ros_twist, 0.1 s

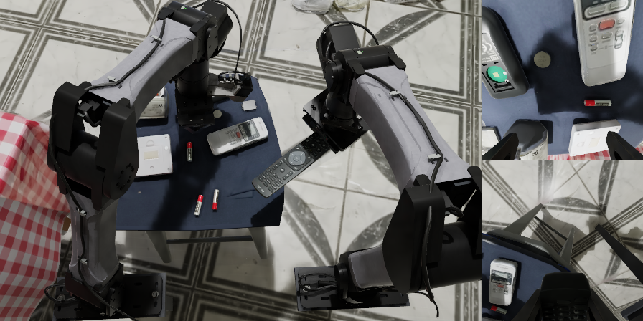R 269 -195 107, 6 0 -100, -80 -59 -4, 42. L 356 64 69, -4 11 -99, -99 -13 3, 86. Camera -43 -28 814, 36 0 -93, -4 -100 -1

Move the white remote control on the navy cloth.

right_twist: {linear: {x: 0.022, y: -0.047, z: 0.038}, angular: {x: -0.02, y: -0.01, z: 0.42}}
right_gripper: {position: 0.022}
left_twist: {linear: {x: -0.059, y: -0.110, z: -0.056}, angular: {x: -0.01, y: 0.01, z: 0.24}}
left_gripper: {position: 0.086}
